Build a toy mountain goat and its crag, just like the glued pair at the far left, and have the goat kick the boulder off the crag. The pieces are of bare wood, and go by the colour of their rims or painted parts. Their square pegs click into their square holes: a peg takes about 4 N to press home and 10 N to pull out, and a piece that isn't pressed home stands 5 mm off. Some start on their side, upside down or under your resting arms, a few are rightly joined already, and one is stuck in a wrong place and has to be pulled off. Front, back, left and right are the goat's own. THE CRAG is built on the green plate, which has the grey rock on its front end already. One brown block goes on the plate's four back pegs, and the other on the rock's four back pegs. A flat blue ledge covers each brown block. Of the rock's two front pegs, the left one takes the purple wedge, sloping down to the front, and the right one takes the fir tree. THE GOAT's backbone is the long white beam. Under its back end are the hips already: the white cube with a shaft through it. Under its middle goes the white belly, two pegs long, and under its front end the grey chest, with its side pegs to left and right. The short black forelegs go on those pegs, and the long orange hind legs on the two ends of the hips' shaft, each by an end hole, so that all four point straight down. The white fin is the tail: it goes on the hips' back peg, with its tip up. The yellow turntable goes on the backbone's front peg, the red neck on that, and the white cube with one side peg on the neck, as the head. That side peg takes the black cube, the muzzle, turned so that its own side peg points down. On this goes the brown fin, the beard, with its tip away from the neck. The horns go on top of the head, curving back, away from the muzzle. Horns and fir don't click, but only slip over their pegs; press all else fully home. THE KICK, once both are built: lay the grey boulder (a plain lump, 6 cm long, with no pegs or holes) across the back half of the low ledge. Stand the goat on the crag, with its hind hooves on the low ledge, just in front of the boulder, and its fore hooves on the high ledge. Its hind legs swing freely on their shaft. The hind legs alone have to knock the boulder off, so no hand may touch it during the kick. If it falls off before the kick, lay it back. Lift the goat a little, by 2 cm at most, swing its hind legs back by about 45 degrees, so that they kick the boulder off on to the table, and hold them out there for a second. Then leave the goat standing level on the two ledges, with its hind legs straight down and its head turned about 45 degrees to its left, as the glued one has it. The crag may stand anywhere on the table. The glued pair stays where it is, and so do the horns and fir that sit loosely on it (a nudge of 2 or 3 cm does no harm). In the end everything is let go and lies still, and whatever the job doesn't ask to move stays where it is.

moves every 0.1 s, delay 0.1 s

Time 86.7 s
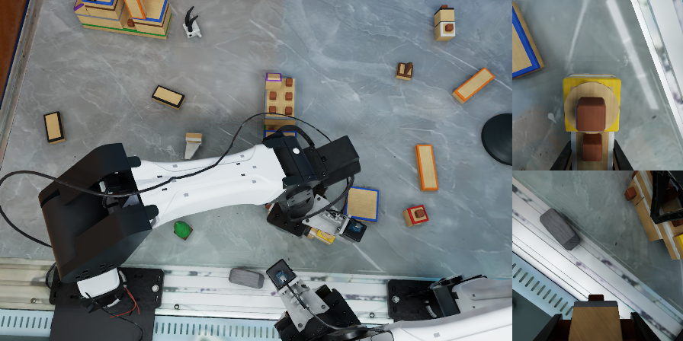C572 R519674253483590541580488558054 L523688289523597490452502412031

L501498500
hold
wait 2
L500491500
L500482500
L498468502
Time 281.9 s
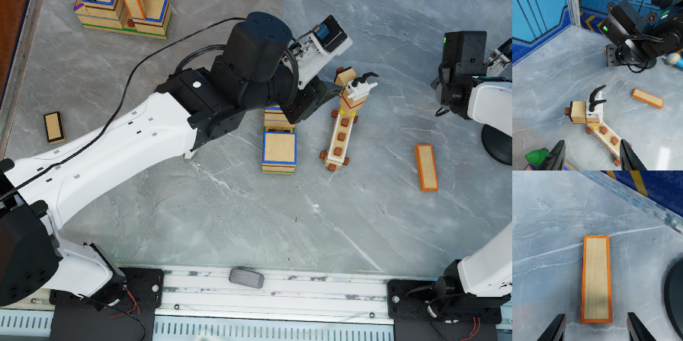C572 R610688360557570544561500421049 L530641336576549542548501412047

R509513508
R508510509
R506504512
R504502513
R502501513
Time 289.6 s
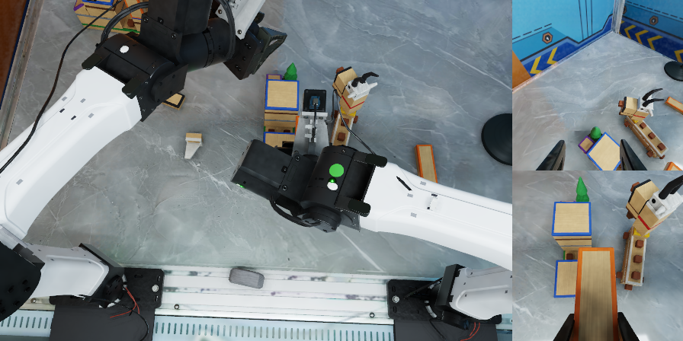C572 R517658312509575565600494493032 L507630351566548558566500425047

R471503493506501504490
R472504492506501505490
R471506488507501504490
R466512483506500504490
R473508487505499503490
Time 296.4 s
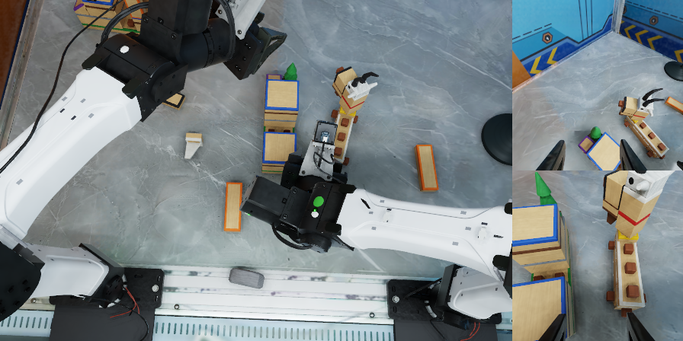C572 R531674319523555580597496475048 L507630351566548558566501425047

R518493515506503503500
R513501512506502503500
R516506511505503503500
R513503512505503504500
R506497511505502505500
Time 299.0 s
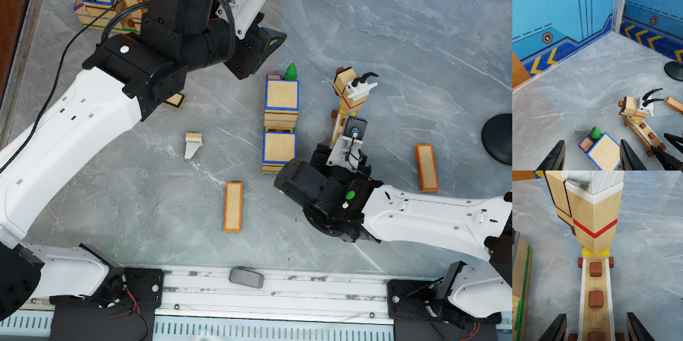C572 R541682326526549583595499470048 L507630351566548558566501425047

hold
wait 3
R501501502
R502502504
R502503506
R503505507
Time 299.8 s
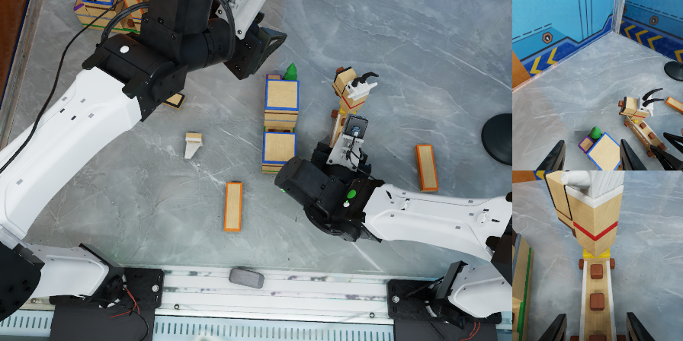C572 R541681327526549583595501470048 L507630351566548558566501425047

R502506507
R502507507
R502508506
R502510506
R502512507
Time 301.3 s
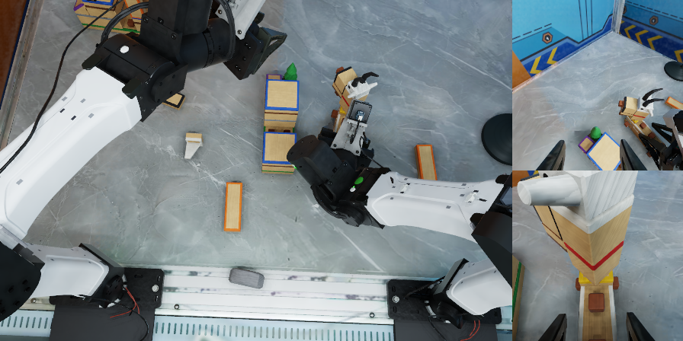C572 R544684336526548584595502470048 L507630351566548558566501425047

R501510502
R501509500
R501509499
R501509499
R502509499
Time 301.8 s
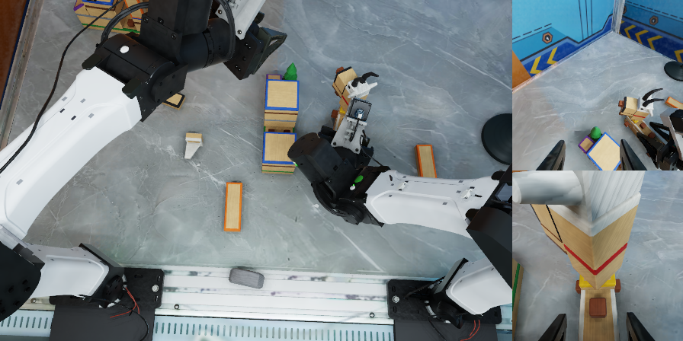C572 R544685336525548584595502470048 L507630351566548558566501425047

R502508499
R501505499
hold
hold
hold
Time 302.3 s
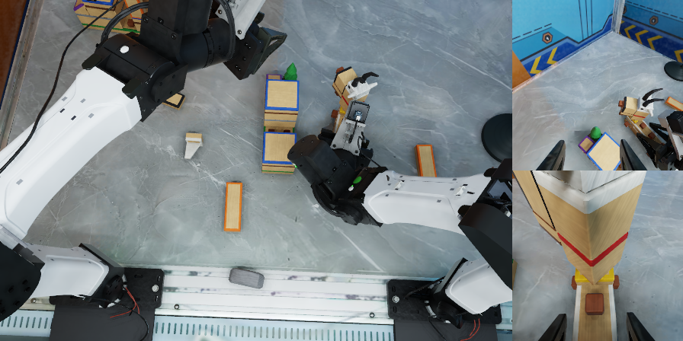C572 R544687336526549583595500470048 L507630351566548558566501425047

hold
R500500500500500501460
R500500500500500501460
R500500500500500500469
R500500500500500500469
R500499500500500500469
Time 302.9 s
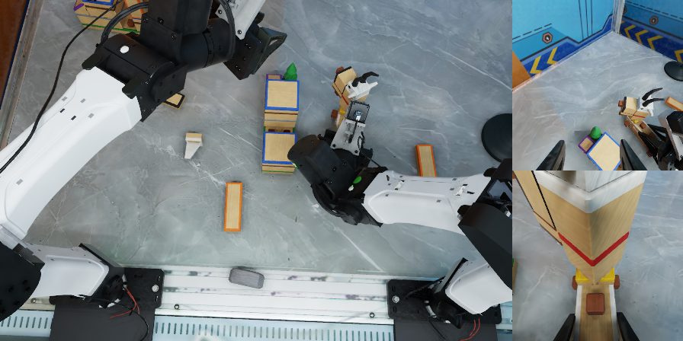C572 R544687336526549583596500470032 L507630351566548558566501425047

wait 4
R500493500 L502506495494499500500
R500487500 L504513490489497501500
R501477500499499501490 L505522484482495502500
R501468500 L504528480477493503500
R500466501498495503490 L503530478474491504505
R498468503496491506490 L500531477473489505505
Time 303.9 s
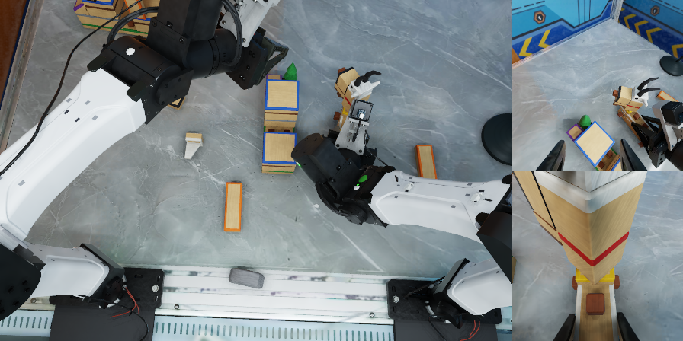C572 R545683335524553581596499473032 L508636346563559551569488428049

R499474501494487507490 L498532475472487507500
R498479498494484507490 L495532472472487508500
R496483494495481506490 L493532471473486509500
R494486491495479506490 L490531469473485510500
R491484491497478506490 L488535468474484512500
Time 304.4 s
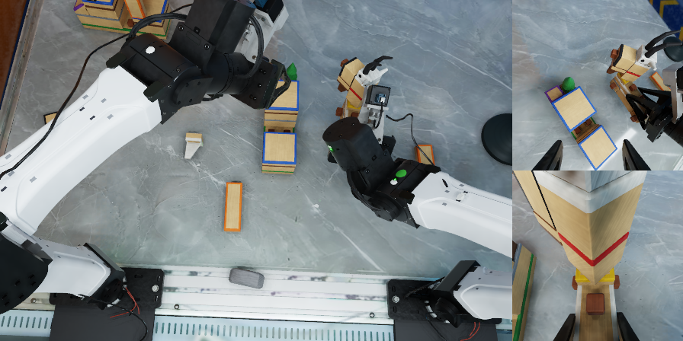C572 R547677333506562579599505488032 L508645336552577537578474444052

R489480491499477507490 L487538467475484513500
R488478491502477507490 L485542468477484514500
R488477491503478507490 L483545469478485515500
R488480493504482506490 L483541474482487514500
R487479493505482506490 L481544472482487515500
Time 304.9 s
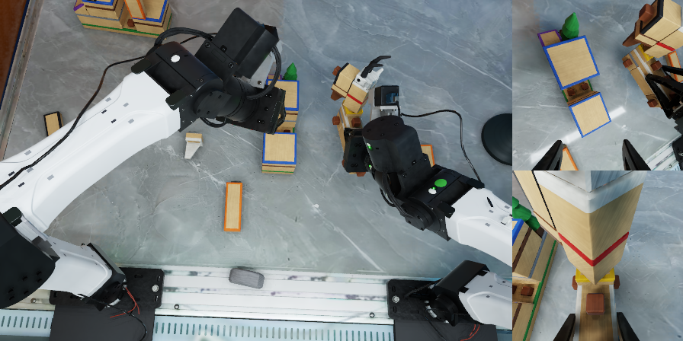C572 R547674329484564575599512511032 L505657326538589524589472463052

R487478492507481507490 L479544470483487516500
R489478493507484507490 L481538473485488515500
R488474493509484507490 L478539471485488517500
R486472494510483507490 L476538470486487518500
R488474494509485506490 L475535471487489517500
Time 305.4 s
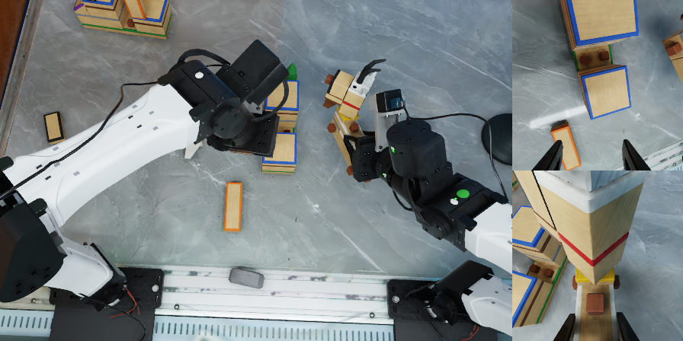C572 R545671325468562572595515529032 L501669317524596513596480479052

R489475495509486506490 L474532472488489517500
R489477496509488506490 L475527476490490516500
R491479496509489505490 L476524478491491515500
R491479497509491505490 L478521479492493515500
R491478500508493505490 L481516484493494513500
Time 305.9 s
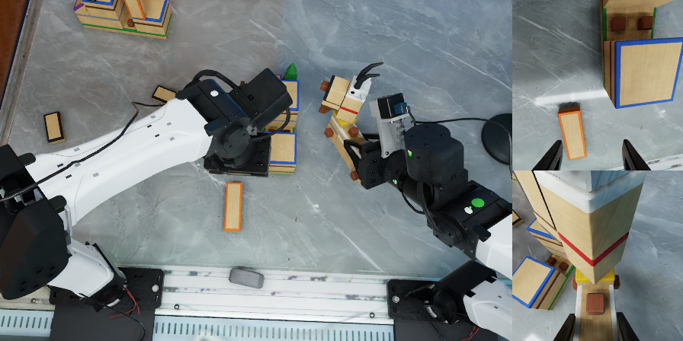C572 R545669322459558570590516540032 L497677311512599506599489491052

R491478501508494505490 L482516486494496512500
R493479502508495505490 L483516488495497511500
R493479501508495505490 L483517487495497511500
R493479501508495505490 L484516488496498510500
R493480501508495505490 L485516489496498509500
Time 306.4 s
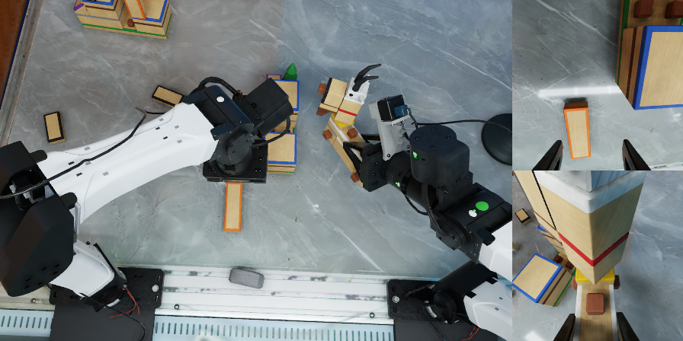C572 R544668322456557569588516544032 L495681309507600503600493495052

R493480501508495505490 L486516490497498509500
R494481502507496505490 L487513492497498509500
R494480503507496505490 L489510493497499508500
R494480503507497505490 L489508493498499508500
R494480503507497505490 L489507494498500507500
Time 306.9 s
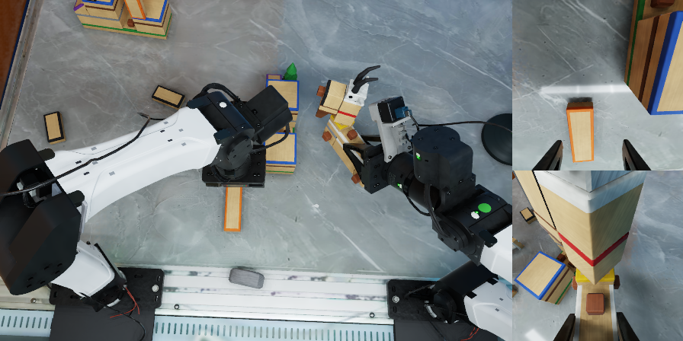C572 R544667321453556569587516546032 L494683308506600503600494496052

R494481503507498505490 L489507493498500507500
R495485504506499504490 L488506493497500507500
R496490504504499503490 L489506493497500507500
R497494502 L491504494498500506500
R499497501 L494502496498500504500
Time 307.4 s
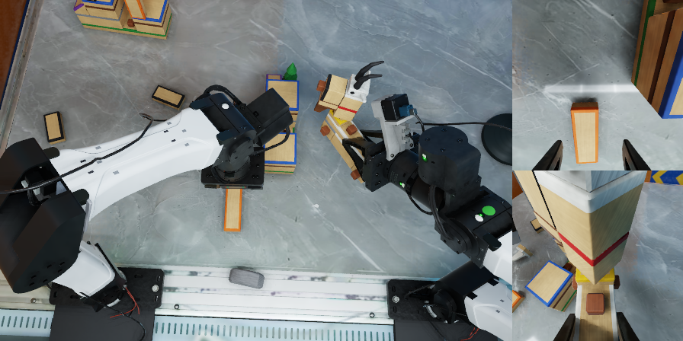C572 R542663322450550571585517549032 L492684307501600502600499496052

L496500498
L498500499
hold
hold
hold
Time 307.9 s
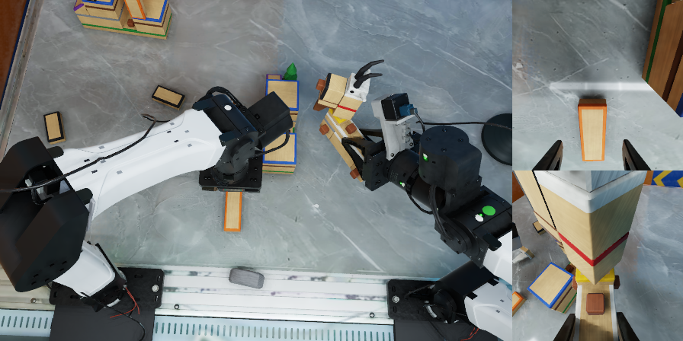C572 R542663322450550571585517549032 L491685306498600500600502496052

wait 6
L500504501
L500509502
L500513502500499499500
L499517501
L499518501
L500517502
L501515502
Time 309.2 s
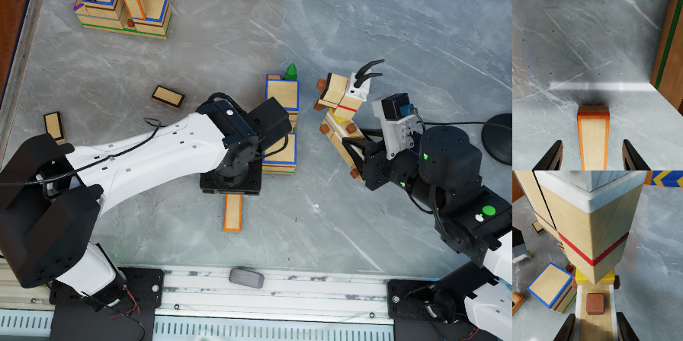C572 R542663322450550571585517549032 L490690306498600500600502496052

L501511502
L501510502
L501510502
L500512501
L499513501
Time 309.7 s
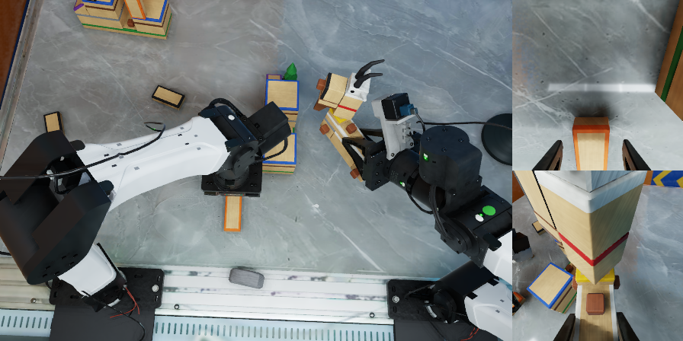C572 R542663322450550571585517549032 L491693306498600500600502496052

L500510501
L500506501
L500504501
L499503500
L499503500
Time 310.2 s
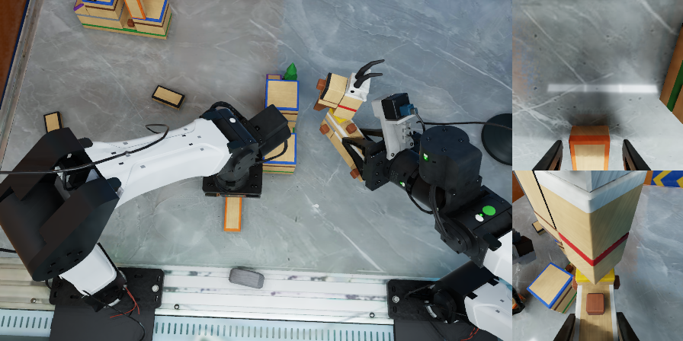C572 R542663322450550571585517549032 L491695306499600501600501496052

L498503500
L499502500
hold
hold
hold
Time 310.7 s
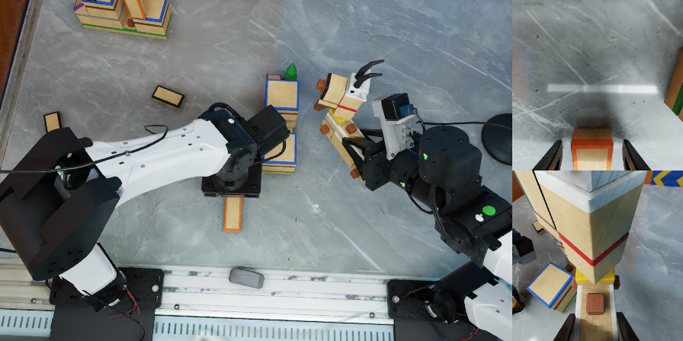C572 R542663322450550571585517549032 L491696306499600501600501497052

hold
L500500499500500500460
L500500499500500500460
L500500500500500500467
L500500500500500500469
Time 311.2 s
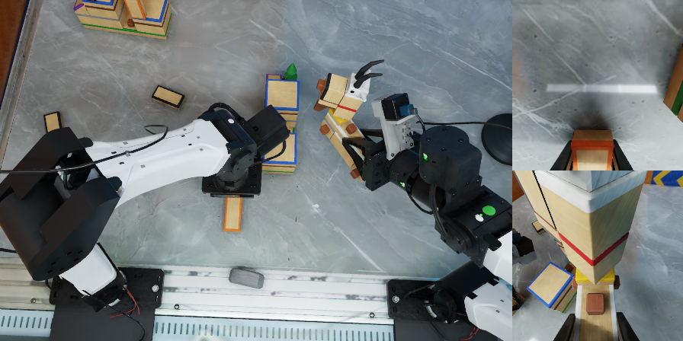C572 R542663322450550571585517549032 L491696306499600500600501497031

L500500500500500500469
L500500500500500500469
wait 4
R503499502500498500490 L500491500
R507499503501495501490 L500483500
R508499503502494502490 L500468500
R505498501502492502490 L501454501
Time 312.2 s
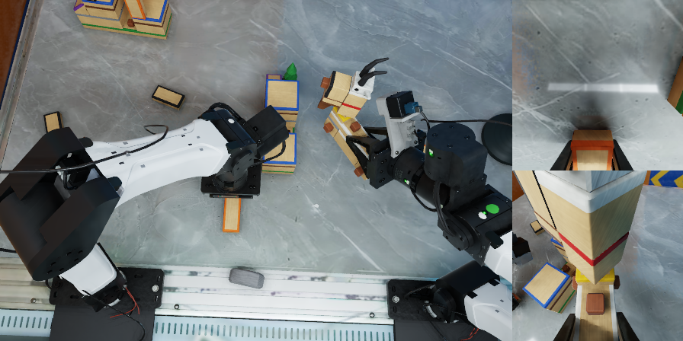C572 R546663324450549571586517549032 L490695306497600499600503497031

R498498497502491502490 L502457502
R496499496501493502490 L503456501503502498490
R494500496501494501490 L503457499503504499490
R495500497501496501490 L506453501505506498490
R497501498501497501490 L514454505510510495490
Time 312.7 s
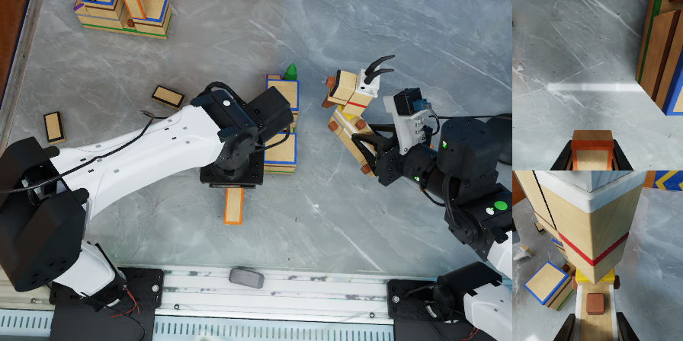C572 R546662323445548568582517554032 L493680308501600502600499496031

R497501499 L520459506514514494490
R498501499 L524465508517516493490
R499502499 L528466511520517492490
R500504499 L531463513522517490490
R500505499 L536458516524517487490
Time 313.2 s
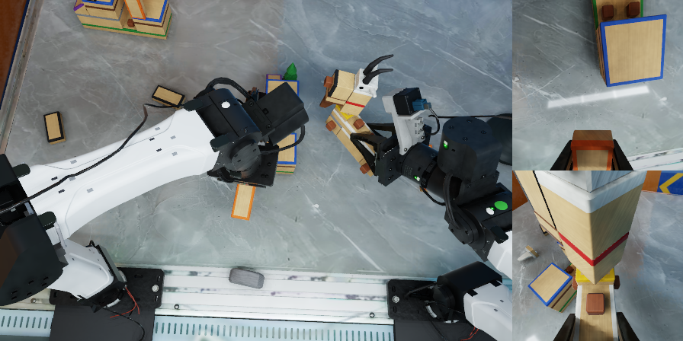C572 R545661323443546568581517556032 L500670307510598515597494477031

R501505499 L538453516525516486490
R501504499 L539450515525516485490
R501503500 L539447512526515485490
R500502500 L539444511526515485490
L539444509527514484490
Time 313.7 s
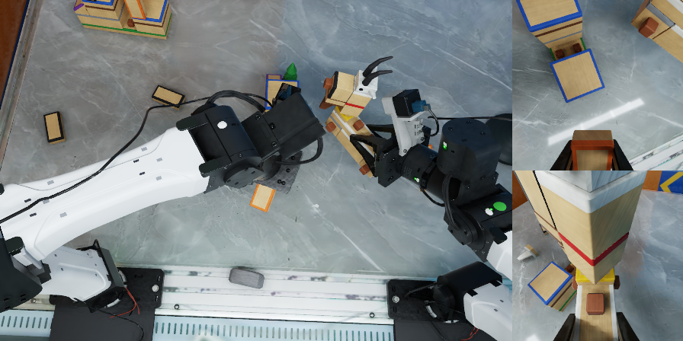C572 R545662323443547568581517556032 L512659308528590533589489456031

L540445509527514483490
L543460508527513482490
L545476507527512482490
L544496503526511482490
L545502501527511481490
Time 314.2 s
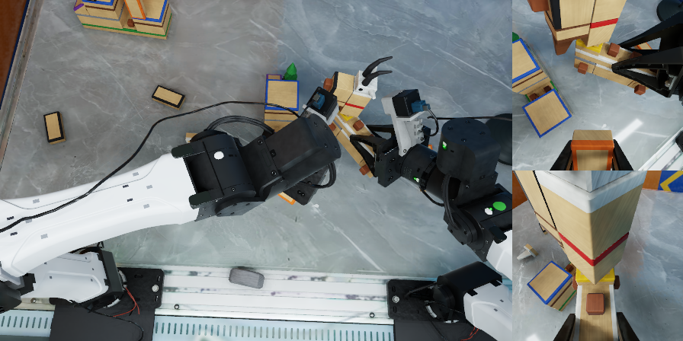C572 R545662323443547568581517556032 L524655306547575546577490437031

L541498499527510478490
L539491497528509475490
L531485493528508473490
L524482489528507471490
L512478485527506470490
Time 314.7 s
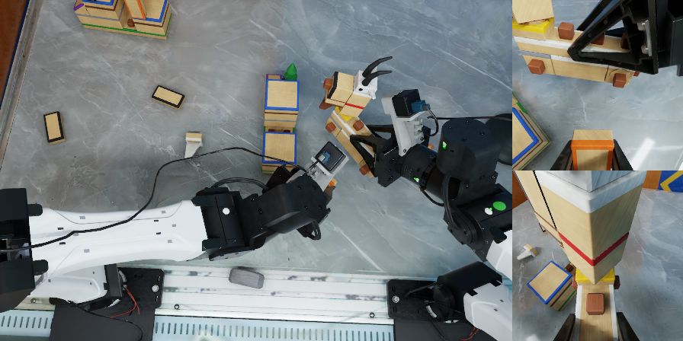C572 R545662323443547568581517556032 L530669300565555553565496424031

L504474484527505469490
L513467498522502472490
L523463511517500475490
L530459518513499477490
L525462517510499480490
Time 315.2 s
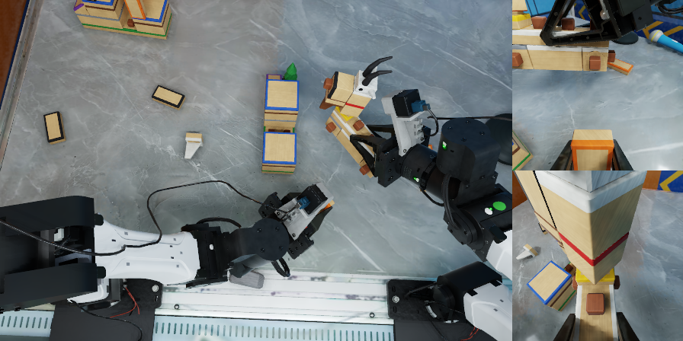C572 R545662323444547568581517556032 L532674296575533557560501420031

L523463514508500483490
L521465511506501486490
L520469509505501488490
L519474508504501490490
L518478507503501491490
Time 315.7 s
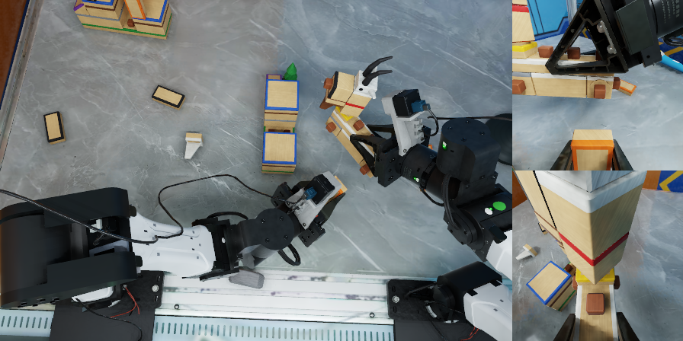C572 R546662323444547568581517556032 L536670300577525559561499421031

L516480507503501492490
L515479507503501492490
L513479505503501492490
L512478504503501492490
L510479503503501492490
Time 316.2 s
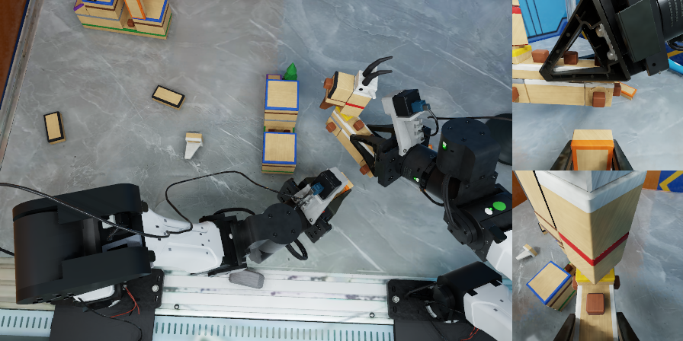C572 R546662323444547568581517556032 L538670302577525559561499421031

L510479503504501492490
L509479503504501492490
L509479502503501492490
L508480502503500493490
L506486501502500495490
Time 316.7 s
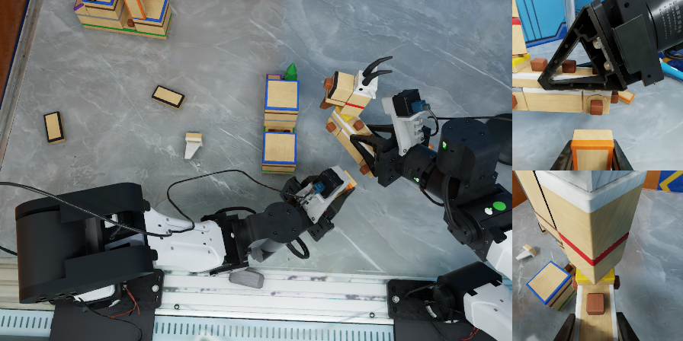C572 R546662323444547568581517556032 L540667302578520559560497420031

L502493501
L500499500
hold
L499502500
L499502500
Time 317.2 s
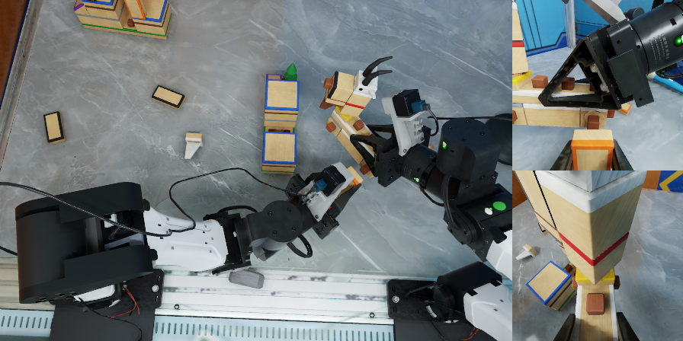C572 R546662323444547568581517556032 L541665303579517559560497420031

L499503500
L499502500
L499502500
L499502499
L499502499
L499502499
L502503501
L505503503500501502490
L505502503
L506503505
L507504505500501502490
L507504504
L507502505
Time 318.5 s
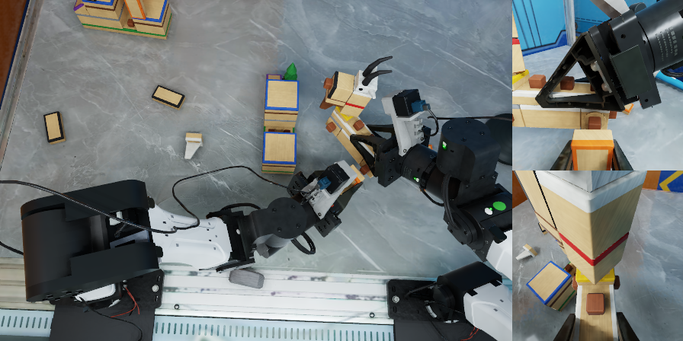C572 R546662323444547568581517556032 L543666304579519559560498420031

L508501505
L507502504
L505502502
L503501501
L502500501
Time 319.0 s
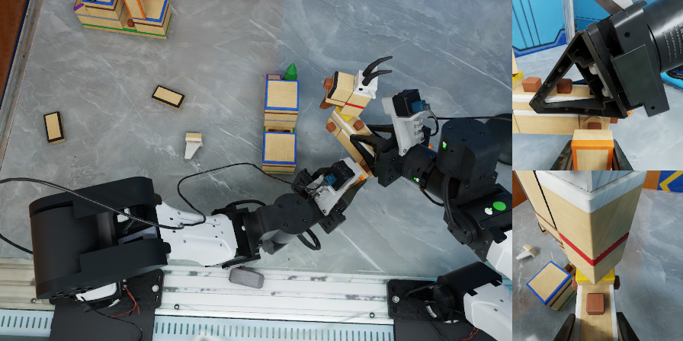C572 R546662323444547568581517556032 L544666305579519558560498420031

L502500501
L502500501
L502500501
hold
hold
hold
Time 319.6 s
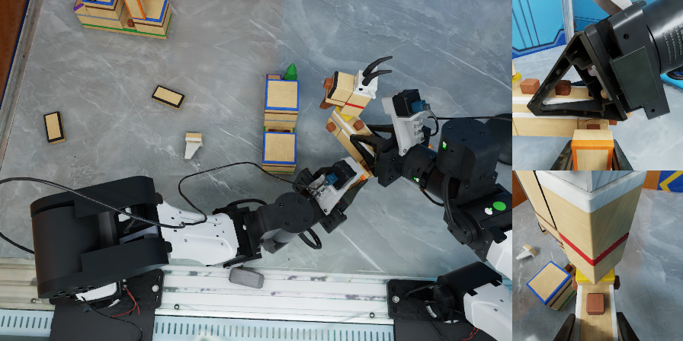C572 R546662323444547568581517556032 L545667305579519558559498420031

hold
hold
L501500499
L501500498
L502500500
L503501502
L504501503
L504501503
L502500502
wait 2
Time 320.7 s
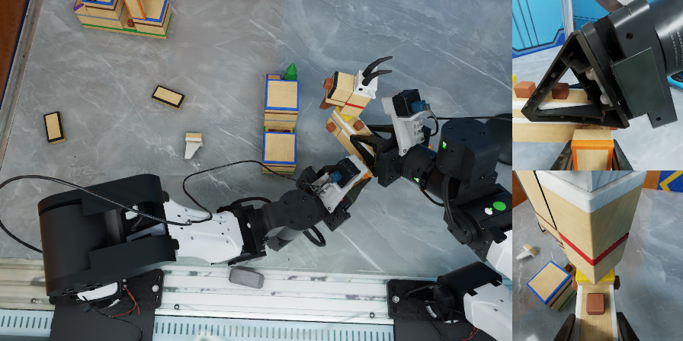C572 R546662323444547568581517556032 L546667306579519558559498420031

hold
R492498493497495504490 L503500504501500499490
R483496485495491507490 L507499508
R476495478493486510490 L507498510501499498490
R469491471491482513490 L505496511501498498490
R469491472492482513490 L502495509501497498490
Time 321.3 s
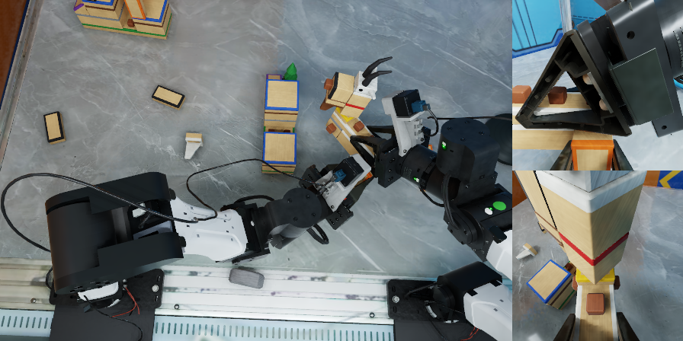C572 R546663323444548567582518555032 L548668307579519558559499419031

R469491472492482513490 L502495509501497498490
R475492478494486511490 L502496508
R481493483496489508490 L502496505500499498490
R485494488497491506490 L502497504
R488495491498493505490 L501498503
R491496494499495504490 L501498503
R493496496500496503490 L499498501500499499490
R495496498500497502490 L497498499
R498497499501498501490 L495498497
R500497501502500500490 L494498495
R500497502 L493498495
R500497501 L494498496
R500497502 L495498498
R499497501 L495498498
R499497501 L495498498
R499497501 L495498498
R500497501 L495498498
R500497501 L495498499
R500497501 L495498499
R500497502 L496499500
R501498502 L497499500
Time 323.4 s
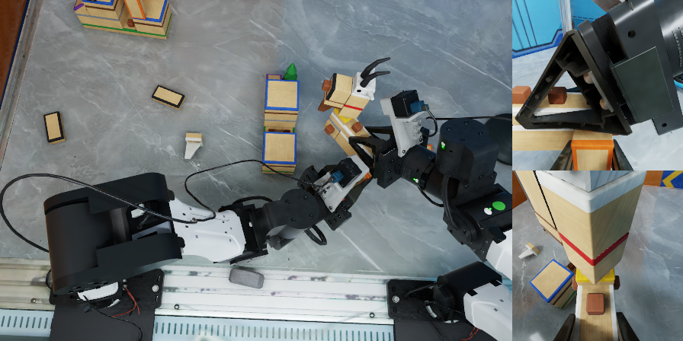C572 R545662322442547566580519556032 L547667306580519558559498419031

R502499502
R502499502
R503500502
R503501502
R503500502
R503500502 L500501500
R503500502 L500500500
R503500502 L500500500500500500518
R503500502 L500500500500500500518
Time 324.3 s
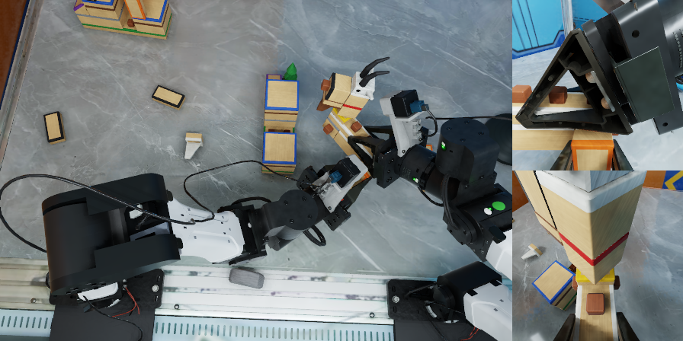C572 R544662322442547566580519557032 L546667306579518558559498420032

R503501502 L500500500500500500516
R497500498 L504497499
R494499495498497502490 L505496498
R493499495498497502490 L505496498
R492499494498496503490 L498495493
R492499494498496504490 L490494487
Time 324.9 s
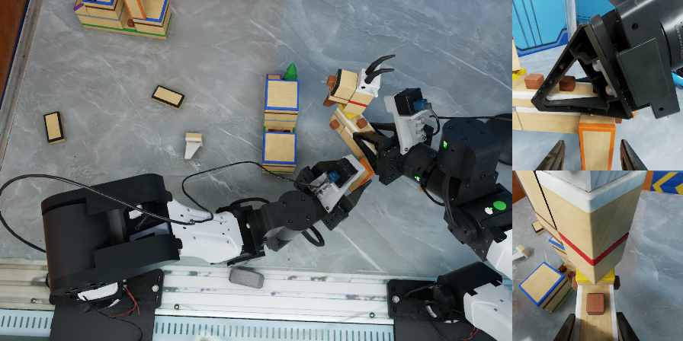C572 R547662324446547570583515554032 L545668307578519560561499421048

R493499495498497503490 L478492480
R494499496498497503490 L469494475
R495499496499498502490 L473496481
R496499497499498502490 L472497483
R496499497 L469499483499498502500
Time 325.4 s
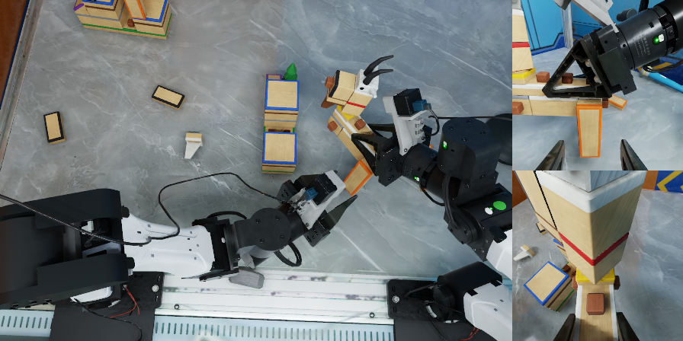C572 R546662324444547569582517555032 L536662298580516557558497419048

R496500497 L462500479499498504500
R497500497 L472501486499498503500
R498500498 L478506509499492509500
L482514530498488516500
L485515530497489517500
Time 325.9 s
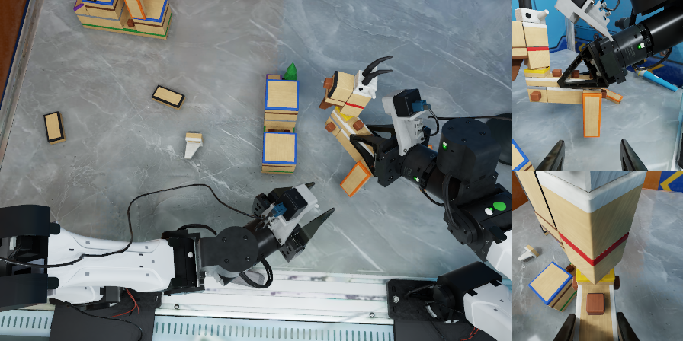C572 R545662323443547568581519556032 L526660295578520560561499421048

L489508537497489516500
L492509538496490516500
L492512543496489517500
L490513543494490517500
L488517541493491519500
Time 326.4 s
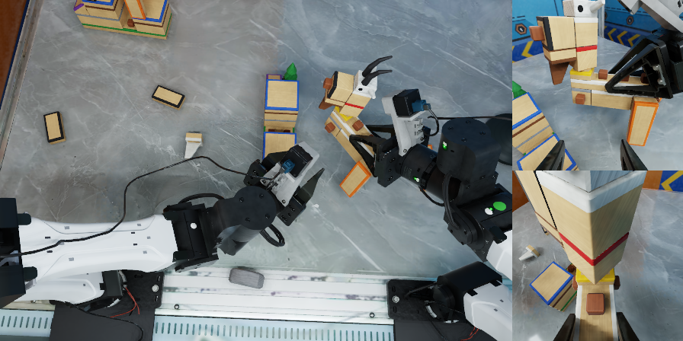C572 R545662323443547567581519556032 L523658312563531571573506432048

L485517541492492519500
L489517527494495515500
L486517525493496515500
L482517527491495515500
L479512536491493516500
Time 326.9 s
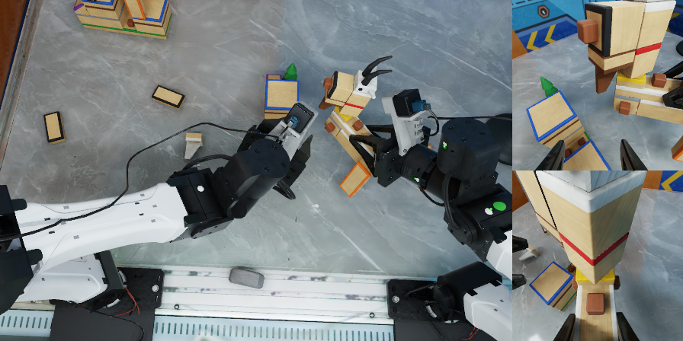C572 R545662323443547567581519556032 L518660325549545574579513440048

L483510528493494512500
L481512523491495513500
L476514523489495513500
L470511530488493514500
L475510524491495511500
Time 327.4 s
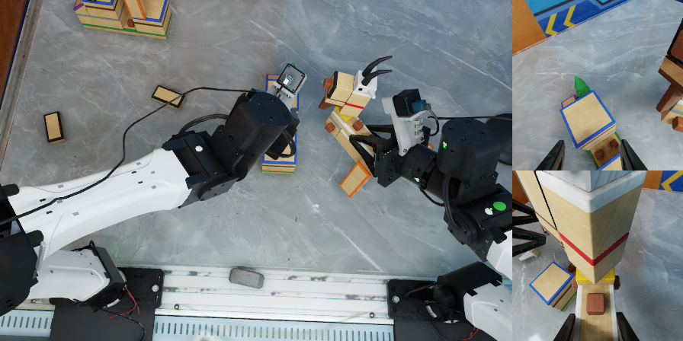C572 R545662323443547567581519556032 L509658339534556576584517449048

L474512519490495512500
L471513517488495512500
L466510522487493512500
L472509518489495510500
L470510513488495509500
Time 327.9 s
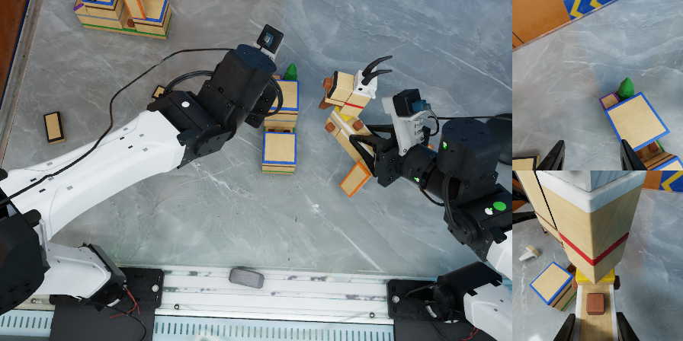C572 R545662323443546567581519556032 L498657349520565573588521457048

L467511511486495510500
L461509514485493510500
L468508511488495508500
L467512506487495508500
L464515504485495508500
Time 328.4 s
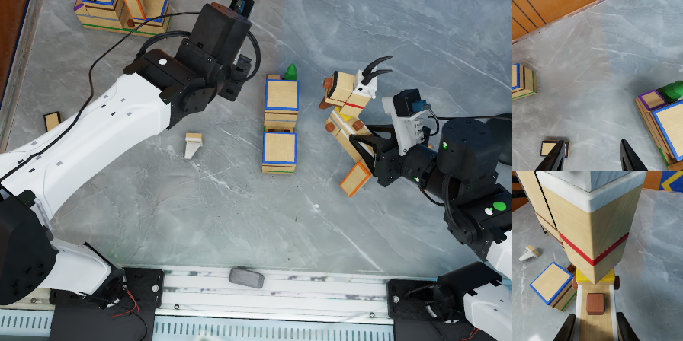C572 R545662323443546567581519556032 L485656354509574567590523463048

L458514508483493507500
L466512507487494506500
L468517502486495505500
L466522499484495505500
L460524502483493505500
